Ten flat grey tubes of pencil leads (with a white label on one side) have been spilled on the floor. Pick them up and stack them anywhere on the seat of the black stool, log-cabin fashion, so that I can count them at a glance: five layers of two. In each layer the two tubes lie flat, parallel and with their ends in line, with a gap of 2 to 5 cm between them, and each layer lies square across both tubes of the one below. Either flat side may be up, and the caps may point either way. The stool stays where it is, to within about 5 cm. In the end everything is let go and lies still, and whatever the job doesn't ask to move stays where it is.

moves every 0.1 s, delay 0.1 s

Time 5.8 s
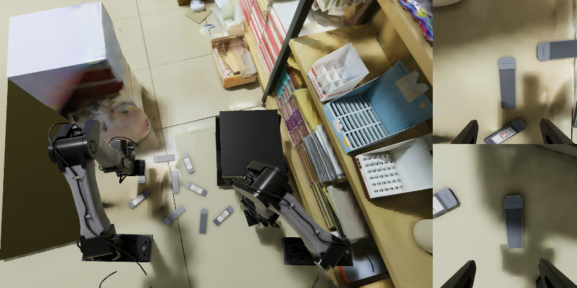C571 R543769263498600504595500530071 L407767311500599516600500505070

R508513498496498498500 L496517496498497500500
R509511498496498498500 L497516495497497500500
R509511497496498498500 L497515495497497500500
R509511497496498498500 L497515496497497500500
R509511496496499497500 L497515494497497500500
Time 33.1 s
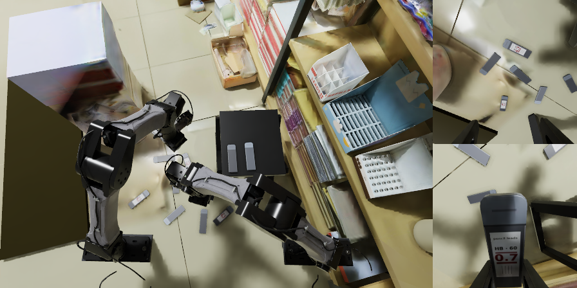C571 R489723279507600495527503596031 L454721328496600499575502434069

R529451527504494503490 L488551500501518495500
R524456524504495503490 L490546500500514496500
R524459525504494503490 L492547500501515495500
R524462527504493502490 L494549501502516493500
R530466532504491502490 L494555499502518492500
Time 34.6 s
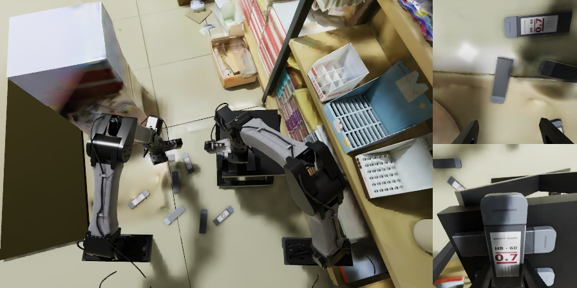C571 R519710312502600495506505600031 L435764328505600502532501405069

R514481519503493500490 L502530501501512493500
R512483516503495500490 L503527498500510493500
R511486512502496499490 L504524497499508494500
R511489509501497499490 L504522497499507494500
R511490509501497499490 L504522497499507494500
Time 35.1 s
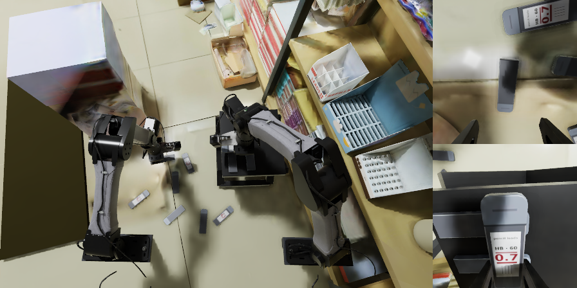C571 R523708319500600497499503600031 L433770330508600504522502402069

R511490509502498499490 L504523495498506494500
R510489510502498499490 L504523494498506494500
R508489508 L505521493498505494500
R506488507 L506518493498504495500
R505488504 L507515494498503495500
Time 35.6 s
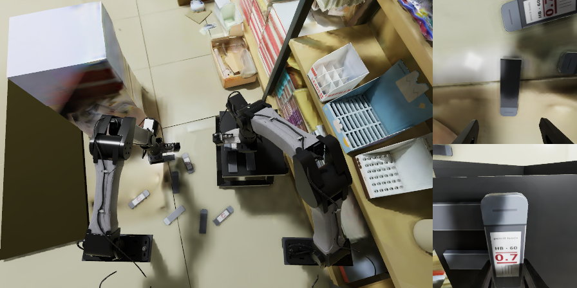C571 R525708321500600497496503600031 L432773331509600503517502401069

R505488504 L507514495499503495500
R505489503 L507514494498502495500
R505489503 L507515493498502495500
R504489503 L506512492498502495500
R503490504 L504507495499501497500
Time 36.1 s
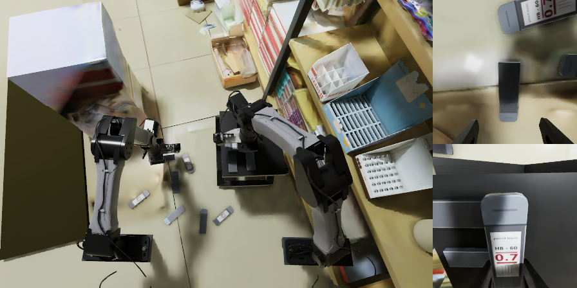C571 R525708321501600496496504600031 L433776330511599503515501401069

R502491503 L502502499
R501492503 L501500502
R501493502
R500493502
R499493502
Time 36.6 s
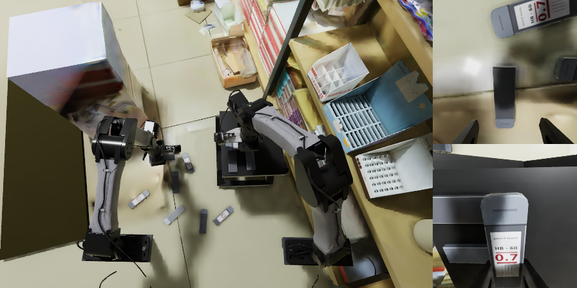C571 R526707321502600497496504600031 L434777329513599502515500401069

R499494502
R499495501
R499498500
hold
hold
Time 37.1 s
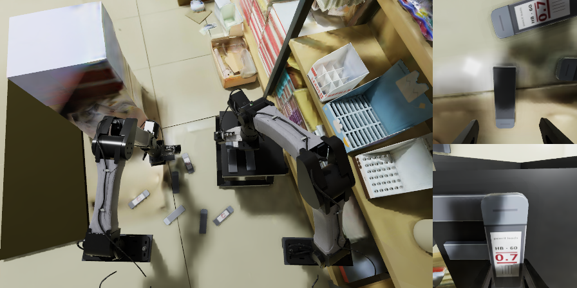C571 R526705322501600498496502600031 L434777329513599502514500401069

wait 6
R502507499 L495514499
R504514498 L490529499
R504514498 L490528499
R502514501 L493523497
R500513504 L498514501
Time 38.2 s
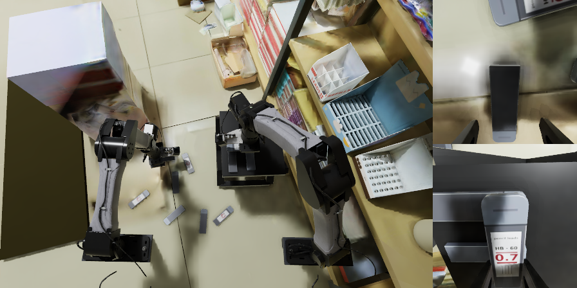C571 R527708320502600497496503600031 L431785328513599501516499401069

R499513504 L501508507502503500500
R500513502 L501506505
R500512502 L501503501
R500511502
R501511501
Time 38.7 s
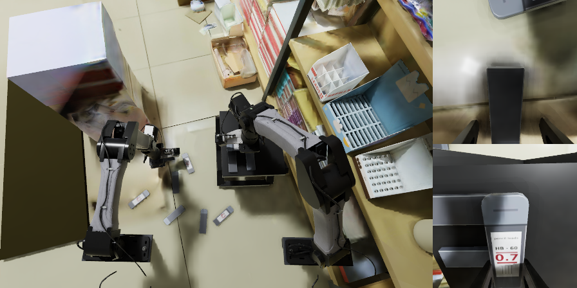C571 R527709321501600499496501600031 L431788329513599501515499401069

R501511501
R501511500
R501511500
R501510500
R501509499 L501501500
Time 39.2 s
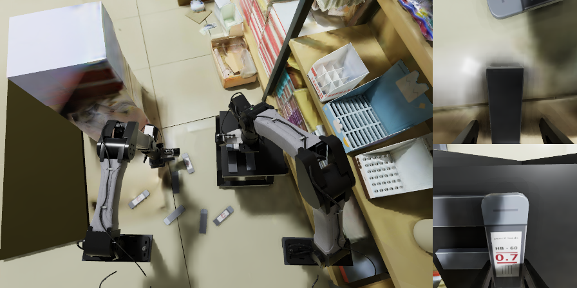C571 R527710322501600500496500600031 L431788329513599502514500401069

R501509499498500499526 L501501500500500500460
R501508498498500499526 L500501500500500500460
R501507498498500499523 L501500500500500500460
R501502499 L501500500500500500469
L501500500500500500470
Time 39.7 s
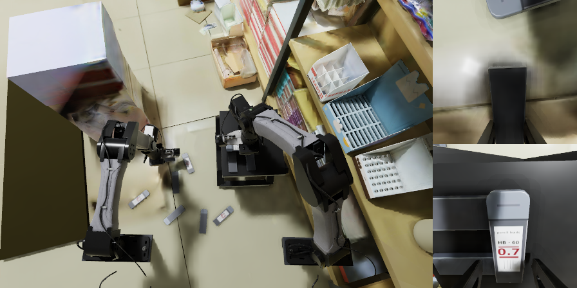C571 R527712321501600498496502600056 L431788329513599502514500401031

L500500500500500500470
L500500500500500500470
R499483500 L500491500
R499467500 L500483500
R489465490500505500500 L503475499
R478466480501510501500 L506468498500500499490
R472470471501513501500 L508462505
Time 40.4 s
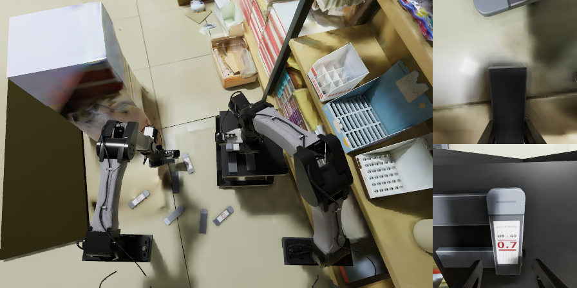C571 R527709321502600497498503600056 L431788326513599499514498401031

R465473465501516502500 L511459512503500498490
R466477462501518502500 L514460513504500497490
R469483462501521501500 L516463507503499497490
R470486464501522502500 L517464503501499496490
R468488465502523502500 L518464503501499496490
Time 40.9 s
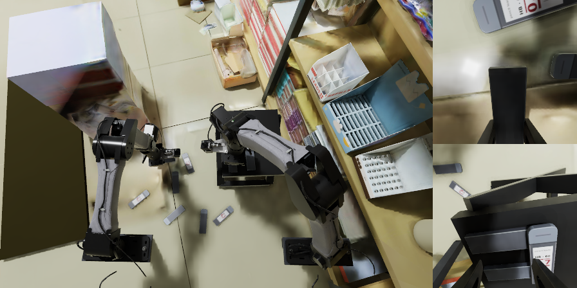C571 R514707309503600497513503599056 L434779325514599500512499401031

R467489466503524503500 L519462505502498495490
R465490469504524504500 L519461503502498495490
R465494470504525505500 L519463502501498495490
R466497471504525505500 L519464502501498495490
R468503472504526504500 L520463501501499495490
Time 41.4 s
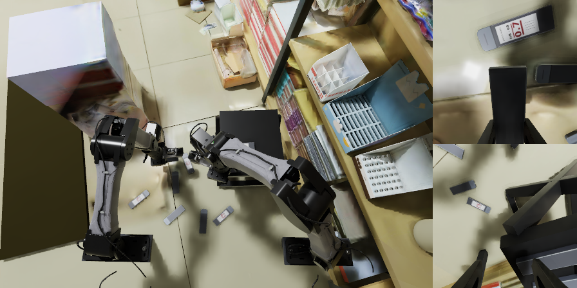C571 R504710295505600496535502594056 L439771325516599501511499401031

R469508472503526504500 L521461498501499495490
R472515473502526504500 L523459497500499495490
R477524473501525502500 L523459496500498495490
R481533474501525501500 L522460496500498495490
R482537473500525501500 L521461494499498495490
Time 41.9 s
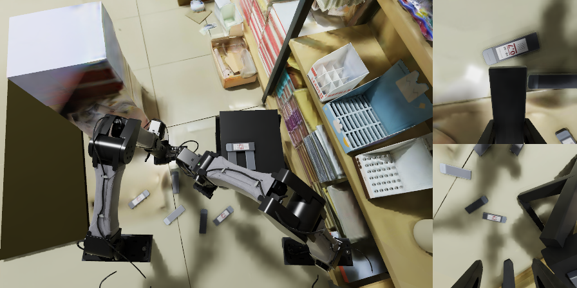C571 R494715285502600499558500581056 L445762324520598503510501400031

R483535476501524502500 L519464493499498496490
R484535479501524502500 L519465493498498496490
R485536480502524503500 L519465492498499496490
R486539480501523502500 L519465492498499496490
R488541480501523502500 L519464491498499496490
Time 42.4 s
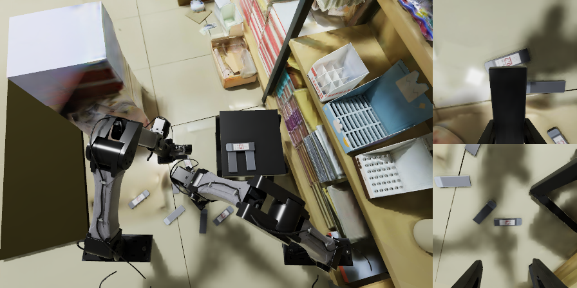C571 R490730276503600498577498564056 L452753323522597504509502400031

R488542481501523502500 L519463490498499496490
R490539482501521503500 L518464490498499497490
R491535484501520503500 L522459489498499498490
R492532485501518503500 L526455487498500499490
R492527487501516503500 L525455486
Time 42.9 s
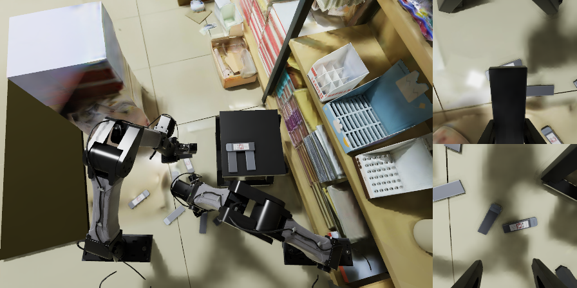C571 R489747270504600499590497543056 L460743321524597503506502400031

R493523488500514502500 L525454485
R494521488500512502500 L523455483497499500490
R494520488500511502500 L524454482497499500490
R493515490500509502500 L518461485
R492511491500508502500 L520459487499497497490
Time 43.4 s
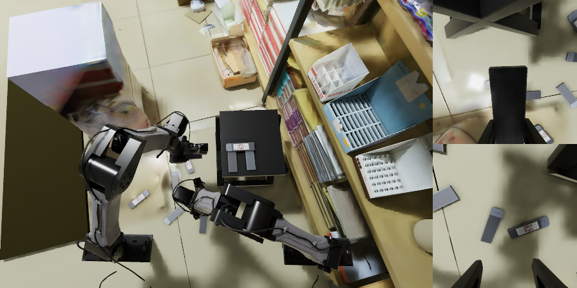C571 R489755267503600499595497532056 L470731317524597502503501400031

R492508492500507502500 L522456489499496494490
R491507492500506502500 L527451488500496492490
R491505493500504502500 L525457489500497492490
R491505493500504502500 L528459487499497492490
R490505494500504502500 L530462485498497492490
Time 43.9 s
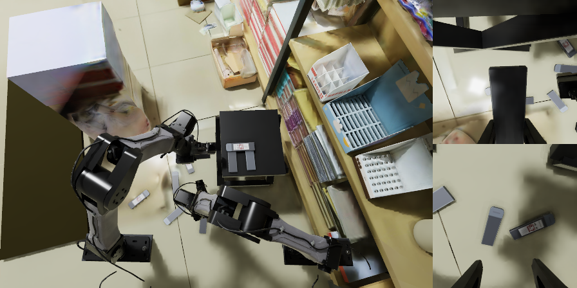C571 R489759265504600498597497526056 L478720315529596503503502400031

R490506493500505502500 L536458485498497492490
R490505493500504502500 L532460490500497492490
R490507492501505502500 L536459494501497494490
R490509492501506502500 L538461495501496495490
R490511491501507502500 L543462494500497497490
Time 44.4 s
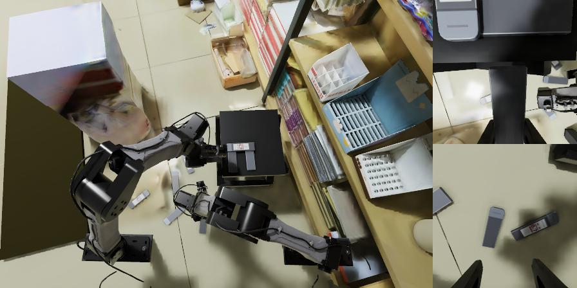C571 R489761264503600498598497522056 L489713310533595501504500400031

R490514490500508502500 L546467493500497501490
R489517489501510502500 L543474494500497505490
R488518489501511503500 L538485494499496508490
R489514489501510503500 L524496492497495510490
R489514489500510502500 L515502492496495512490
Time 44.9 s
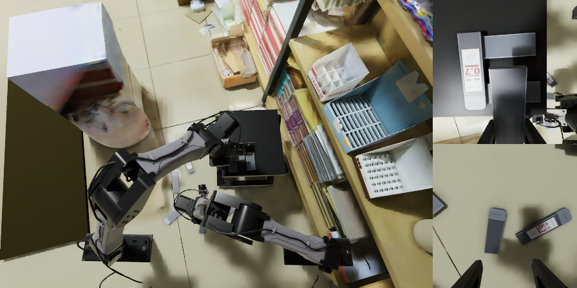C571 R489769261504600498599497512056 L512703308532595503501503400031

R488515490500510502500 L512501494497495512490
R488515490500510502500 L512499496498496511490
R491514489500509502500 L511499495499497510490
R492511489500508502500 L507499495499497509490
R491508491500507502500 L503499496499497508490
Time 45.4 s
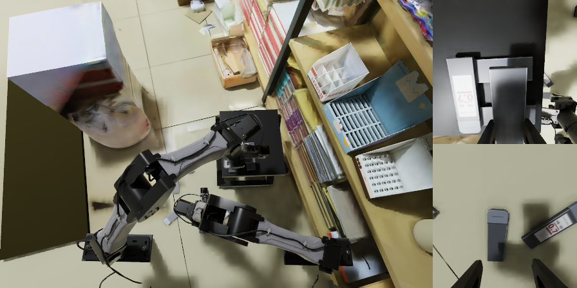C571 R488774259503600498600497504056 L519705307523597501502501400031

R490507492500506502500 L502498496499497508490
R490506493500506502500 L502498497499497507490
R491507492500505502500 L503497497499498506490
R493507491500505501500 L503498496499498506490
R493505492500504501500 L501498496499498505490
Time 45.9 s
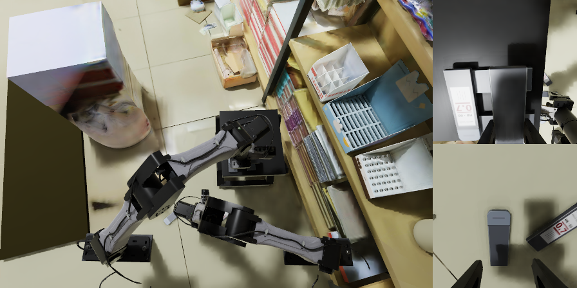C571 R487777258503600499600497498056 L522705307518598501502500400031

R493503493500503501500 L499497496500498504490
R493501494 L496497496500498504490
R493500495 L496497498500498503490
R494500495 L497496499500498503490
R494500495 L498496499500498502490
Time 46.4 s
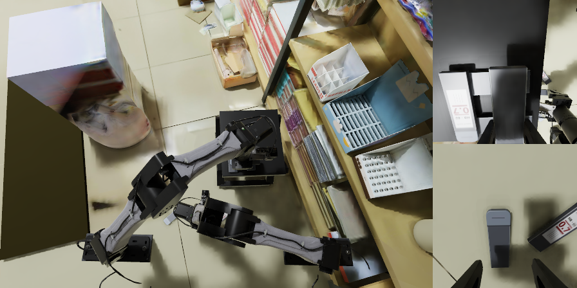C571 R486778257502600499600498496056 L522705306515599500502500400031

R495500495 L499497499
R498501497 L498499498
hold
hold
hold
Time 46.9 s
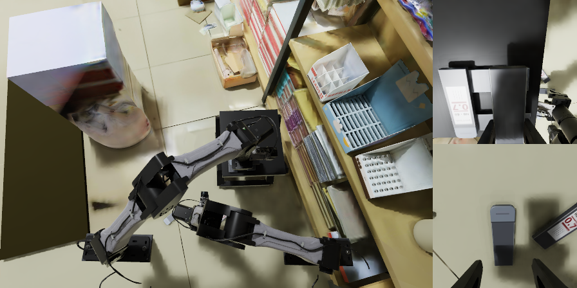C571 R485778256502600499600498495056 L522705306513599500504500400031

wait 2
R498514496 L498505499
R497528492 L495511498
R498527491500499500500 L495511498
R502522492 L497511499
R500515496 L502508503502500497490
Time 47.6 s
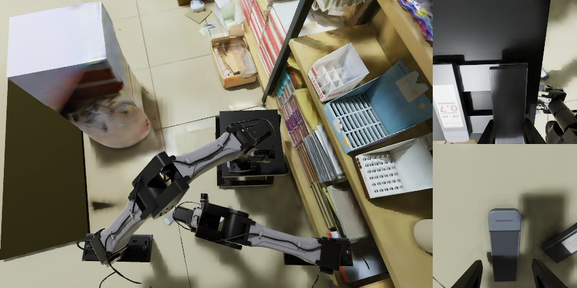C571 R485786254502600498600498496056 L520708304510599498504498400031

R495509501 L503507503502500497490
R496506501 L502507503502500497490
R499503500 L502505503502500498490
L501505502
L502503502
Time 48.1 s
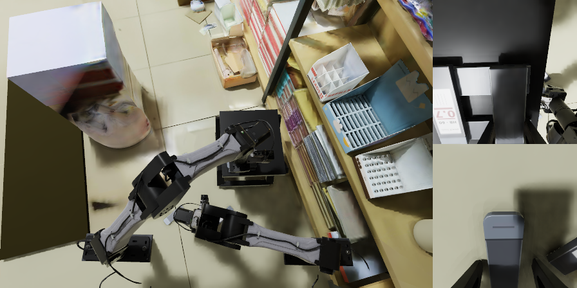C571 R485789254502600499600498496056 L520710305512599499504499400031

L501503502
L501503502
L501504502
L501503501
hold
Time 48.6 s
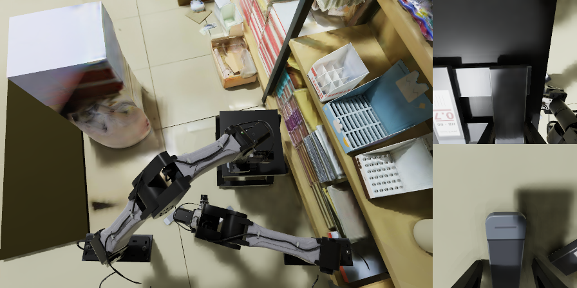C571 R484789254501600499600498496056 L520711305512599499504499400031

R501501499500500500460 L501499501501500499526
R501501499500500500460 L501498501500500499526
R502501499500500500463 L500498501500500499523
R504501499500500499470 L500498500
R504501499500500499470 L499498501
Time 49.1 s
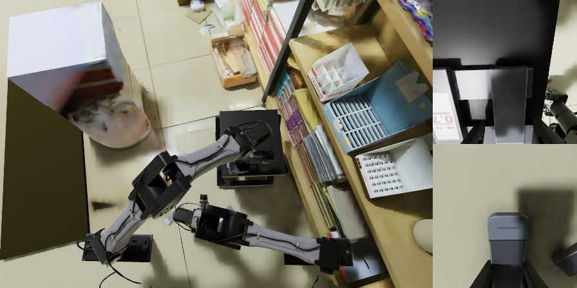C571 R484789254500600499600500496031 L520711305513599500504499400056

R504501499500500499470 L499497501
R504492499 L500481501
R504484499 L500465500
R506470501501499499490 L488462503501495502500
R504455504503499499490 L475461506501490503500
R496444508505499501490 L464466507500486505500
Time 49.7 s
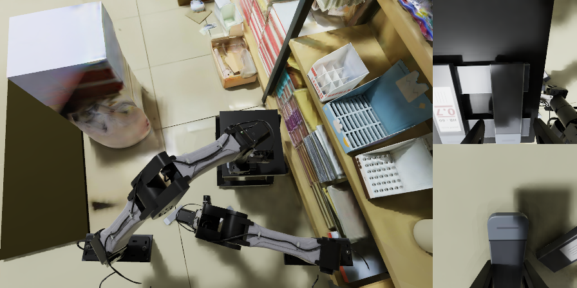C571 R491788252506600497600494496031 L519706305512599500506500400056

R485434515508498505490 L453477508499483508500
R483432518510497506490 L447489507497481510500
R489435519511497505490 L446495504496481511514
R494439519511497503490 L448496502496481510514
R498441519511496503490 L450494503497481509507
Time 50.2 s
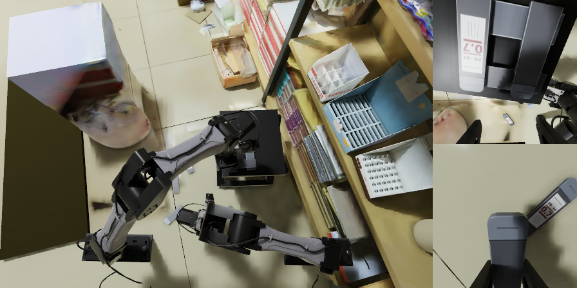C571 R492770254504600503600496496031 L504703308504600500525499403066

R500440519512496502490 L451494504497480508500
R502439520512495502490 L452496504497480508500
R502439520512495502490 L453499503497480508500
R504439520512495502490 L454502501496480508500
R506439520513496501490 L455504501496481507500
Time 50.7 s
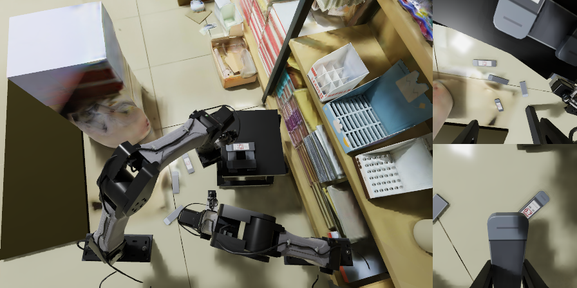C571 R495752257502599513600498499031 L486706311495600496550499413069

R509440521513496501490 L458508501497481506500
R511440522512496500490 L460511501498480504500
R513442522512496500490 L465513503499481503500
R514443524511496500490 L470518505501481502500
R517444527509497500490 L474523507502481501500
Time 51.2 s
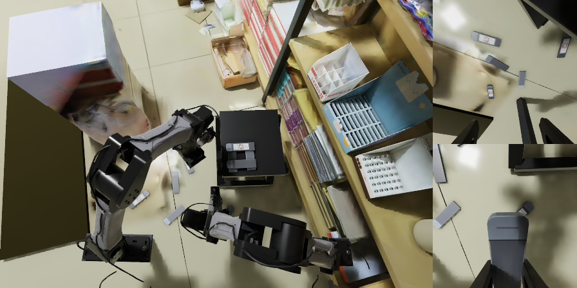C571 R499736260500598522600499502031 L471712310490599489567498426069

R519445529508497500490 L476529505502481500500
R520447532506498499490 L479535504502481500500
R521449533504498499490 L481541502502481499500
R522453533503498498490 L484546500501482499500
R523457534500498498490 L486551497501482499500
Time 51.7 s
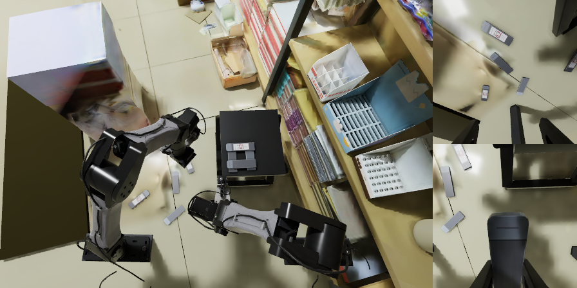C571 R504721269499597525600500502031 L462723312493599491582501443069

R522461533497497498490 L488552497502482499500
R519463532495497500490 L489551496503483498500
R514463533495497502490 L490550497503482497500
R511463532494496503490 L490550496504482497500
R511466533494496503490 L491549495504482497500
